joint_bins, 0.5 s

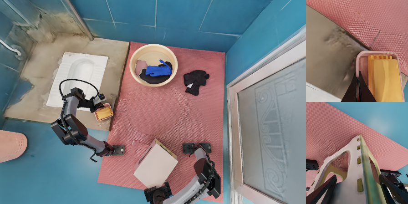R joints 127 108 98 -81 11 -68, -185 -15 156, 17 9 -98, -27 96 4, 93. L joints 25 112 77 -66 29 92, 320 374 70, 7 -50 -86, -90 -40 16, 4. Camera 87 -14 975, 27 1 -96, -3 -100 -2

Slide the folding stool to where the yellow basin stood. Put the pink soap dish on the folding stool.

93 116 112 138 130 105 252 120 116 143 103 134 100 0
